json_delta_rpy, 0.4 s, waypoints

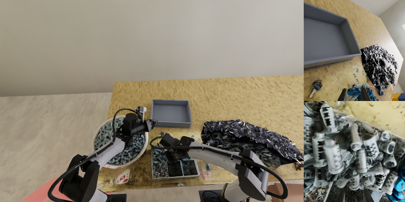R 218 -61 86, 20 8 -98, 39 -92 1, 21. L 384 33 202, 52 -79 -33, -42 -57 71, 16. Camera -59 49 896, 66 0 -75, -3 -100 -2

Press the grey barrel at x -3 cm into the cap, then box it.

{"right": {"position": {"x": 3.7, "y": 2.4, "z": -6.0}, "rotation": {"roll": 0.3, "pitch": 0.0, "yaw": -0.4}, "grip": 0.22}, "left": {"position": {"x": 0.0, "y": 0.0, "z": 0.1}, "grip": 0.14}}
